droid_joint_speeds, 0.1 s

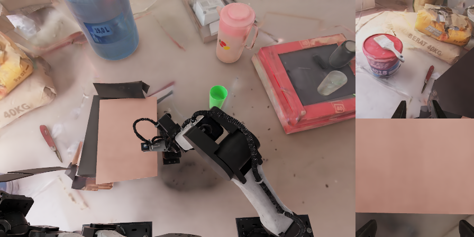R joints 42 140 70 0 -13 -52, 306 96 61, 10 39 -92, 99 8 15, 93. L joints 83 33 22 -14 27 -2, 106 472 387, 55 75 -37, 84 -50 21, 28. Camera 59 14 911, 41 3 -91, -4 -100 -5

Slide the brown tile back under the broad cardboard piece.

[0.00, -0.02, 0.00, -0.01, 0.00, 0.00, 0.00, 0.01, -0.03, 0.02, -0.06, 0.02, 0.03, 0.70]
